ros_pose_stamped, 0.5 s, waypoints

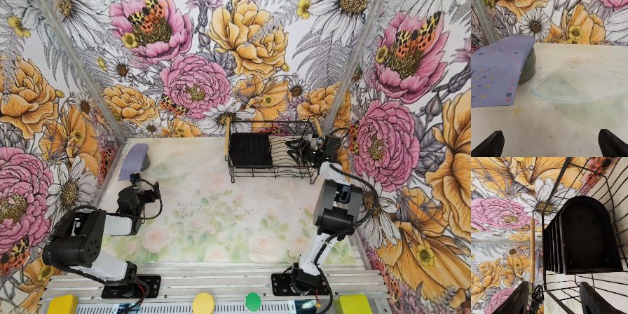R 495 -318 200, 66 70 -27, -6 -31 -95, 55. L 388 326 82, 94 6 -34, 8 -100 2, 93. Camera -125 -78 890, 64 0 -77, -1 -100 -1
right_pose: {position: {x: 0.4955, y: -0.3180, z: 0.2002}, orientation: {x: -0.761, y: 0.234, z: -0.270, w: 0.541}}
right_gripper: {position: 0.0548}
left_pose: {position: {x: 0.3877, y: 0.3261, z: 0.0817}, orientation: {x: -0.816, y: -0.038, z: -0.576, w: 0.013}}
left_gripper: {position: 0.0932}

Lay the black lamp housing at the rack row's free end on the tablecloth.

right_pose: {position: {x: 0.5144, y: -0.3094, z: 0.2023}, orientation: {x: -0.756, y: 0.222, z: -0.286, w: 0.545}}
right_gripper: {position: 0.0541}
left_pose: {position: {x: 0.3877, y: 0.3261, z: 0.0818}, orientation: {x: -0.816, y: -0.038, z: -0.576, w: 0.013}}
